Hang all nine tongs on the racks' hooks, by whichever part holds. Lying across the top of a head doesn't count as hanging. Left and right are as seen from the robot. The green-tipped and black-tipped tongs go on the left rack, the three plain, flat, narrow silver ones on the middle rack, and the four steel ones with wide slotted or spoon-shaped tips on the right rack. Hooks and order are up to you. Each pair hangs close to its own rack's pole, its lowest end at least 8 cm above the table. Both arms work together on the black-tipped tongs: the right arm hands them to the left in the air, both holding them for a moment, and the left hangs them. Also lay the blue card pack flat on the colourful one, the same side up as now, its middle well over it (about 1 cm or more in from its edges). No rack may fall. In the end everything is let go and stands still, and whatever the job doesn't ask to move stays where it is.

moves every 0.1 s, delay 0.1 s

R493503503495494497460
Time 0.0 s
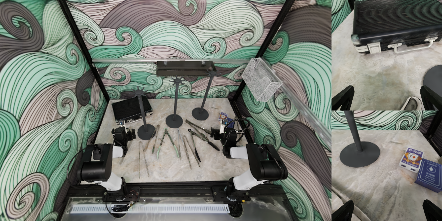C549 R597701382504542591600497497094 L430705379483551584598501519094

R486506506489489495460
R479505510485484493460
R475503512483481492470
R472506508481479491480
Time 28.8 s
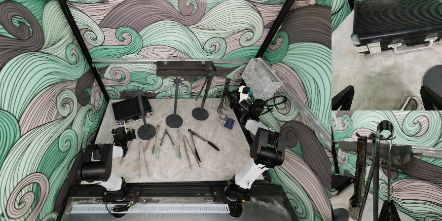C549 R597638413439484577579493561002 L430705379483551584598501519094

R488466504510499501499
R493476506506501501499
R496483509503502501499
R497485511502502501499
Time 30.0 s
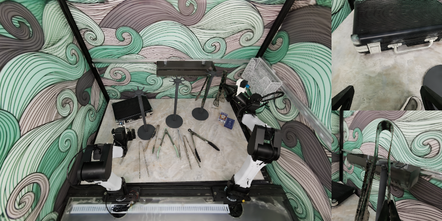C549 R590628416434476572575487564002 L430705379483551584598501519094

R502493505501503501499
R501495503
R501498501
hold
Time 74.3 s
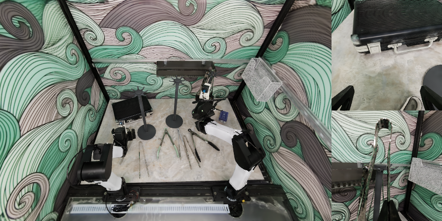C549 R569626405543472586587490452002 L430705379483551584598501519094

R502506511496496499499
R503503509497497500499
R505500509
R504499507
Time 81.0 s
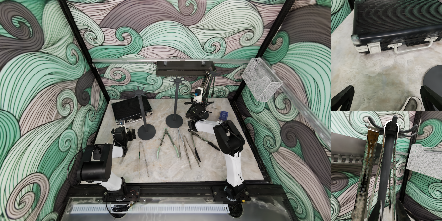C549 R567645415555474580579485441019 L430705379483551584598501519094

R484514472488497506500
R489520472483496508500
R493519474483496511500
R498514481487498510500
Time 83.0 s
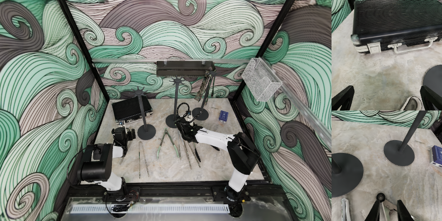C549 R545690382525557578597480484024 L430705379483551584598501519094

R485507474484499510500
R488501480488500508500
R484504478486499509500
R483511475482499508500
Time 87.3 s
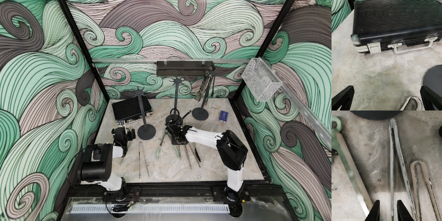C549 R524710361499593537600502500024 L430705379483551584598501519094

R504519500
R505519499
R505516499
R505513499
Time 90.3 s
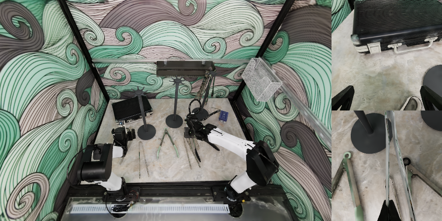C549 R541690369482581556598515510002 L430705379483551584598501519094

R530443532528485515499
R530443532529484515499
R525446529528484513499
R520449525528484512499
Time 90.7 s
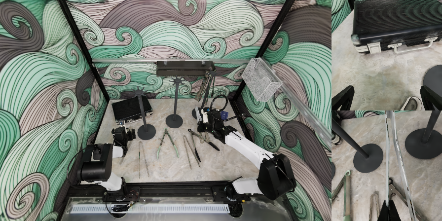C549 R558680378469565569595524519002 L430705379483551584598501519094

R513451521526484511499
R513451520526484511499
R516449520526485510499
R517451519526486509499
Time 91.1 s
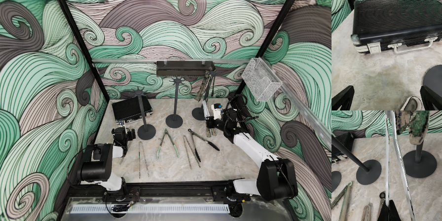C549 R569672385458549576590530531002 L430705379483551584598501519094

R517454519525486509499
R517458519524486509499
R516460518523486508499
R520451521526485509499
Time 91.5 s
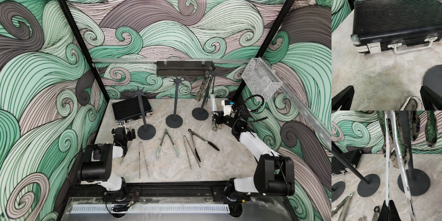C549 R579665391449532580585533541002 L430705379483551584598501519094

R524441524529484510499
R526430528532483510499
R523424528534483509499
R513421526534481508499
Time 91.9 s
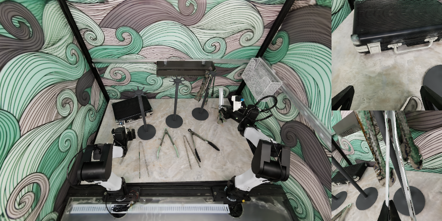C549 R591657400440510580577534554002 L430705379483551584598501519094

R505421523534481506499
R495425520531482504499
R487430516529484503499
R483444509521489502499
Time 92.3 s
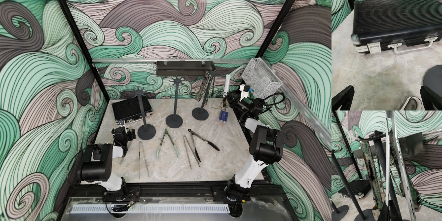C549 R595640412429484569565523572002 L430705379483551584598501519094

R481460504514493501499
R480474501507495501499
R484480503505497500499
R489483505503499500499
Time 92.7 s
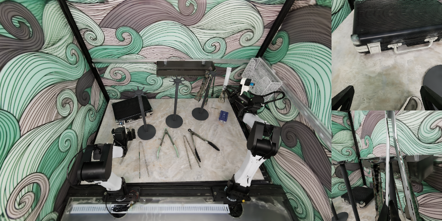C549 R591630414425476561560514579002 L430705379483551584598501519094

R491485507
R491487508
R491486508
R493487507503501501499
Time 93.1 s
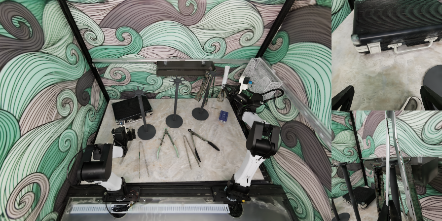C549 R588629415423476560558514580002 L430705379483551584598501519094

R496487506503501501499
R498488505503502501499
R498489505503502501499
R498490505503502501499
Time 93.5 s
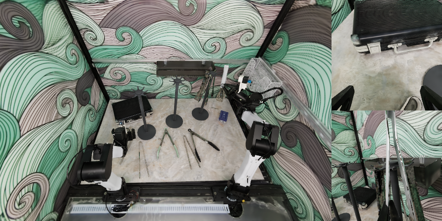C549 R587628416423476559558514580002 L430705379483551584598501519094

R498490505503502501499
R498491504503501501499
R500495503
R501500502
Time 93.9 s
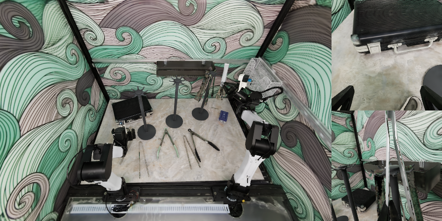C549 R586625416424474560559512580002 L430705379483551584598501519094

R501502501
hold
hold
R500498499
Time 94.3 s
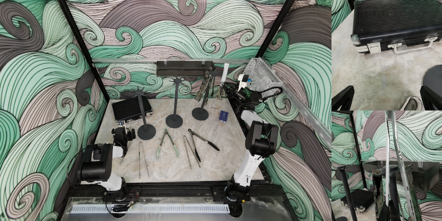C549 R587626417424474560559512580002 L430705379483551584598501519094

hold
hold
hold
R499499500
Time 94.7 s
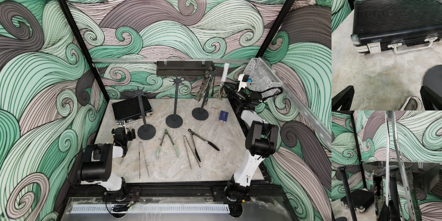C549 R587625417424474560559512580002 L430705379483551584598501519094

R498498501
R496498502
R494499504
R491501506
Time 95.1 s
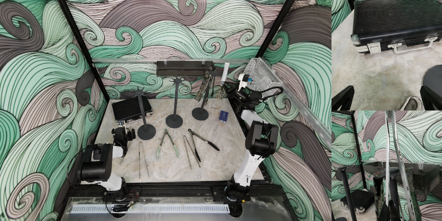C549 R586624417424473559559511580002 L430705379483551584598501519094

R490503508
R489503510
R489503511
R490505512
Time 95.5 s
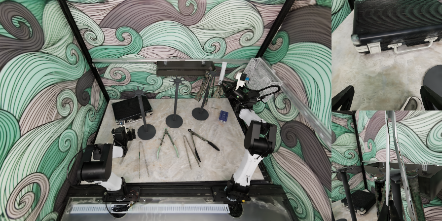C549 R583624418423473558558511581002 L430705379483551584598501519094

R490508511
R494517509
R498524506
R502530502
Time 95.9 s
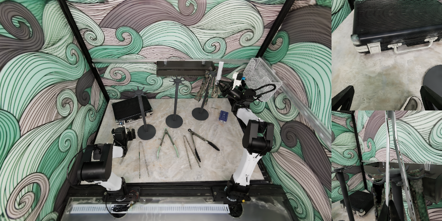C549 R580626421423473558558512581002 L430705379483551584598501519094

R503534499
R504535498
R504532497
R503523497
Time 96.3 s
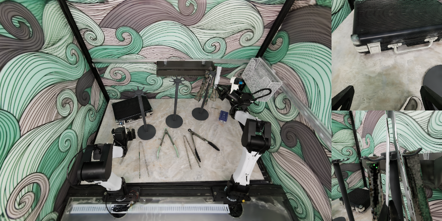C549 R580635422424474559558513581002 L430705379483551584598501519094

R503520496
R504518496
R504519496
R503519497
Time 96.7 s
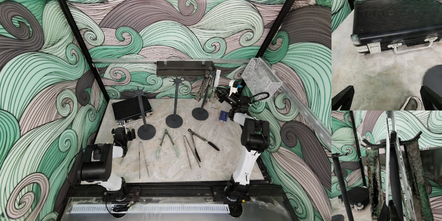C549 R580639421424473559558512581002 L430705379483551584598501519094

R503518497
R503517497
R503519497
R502518497
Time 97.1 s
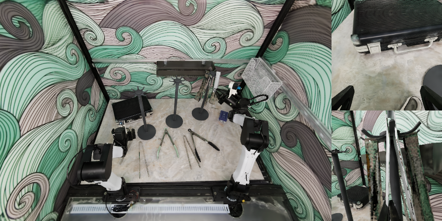C549 R580642421424472559558511580002 L430705379483551584598501519094

R502515497
R502513497
R502511498
R502511498
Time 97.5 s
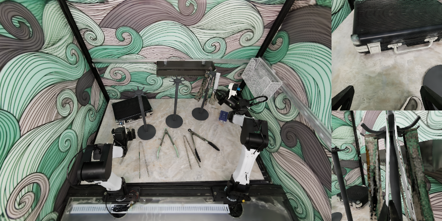C549 R581643421424472559559511580002 L430705379483551584598501519094

R502511498
R501511498
R501510498
R501507499
